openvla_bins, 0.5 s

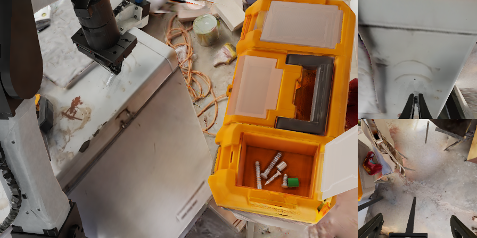R 504 56 334, 34 -1 94, 90 30 -32, 93. L -122 -96 853, 9 51 86, 81 46 -36, 8. Camera 713, -16 -44 -88

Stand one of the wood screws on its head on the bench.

128 128 128 128 128 128 255 128 128 128 128 128 127 6
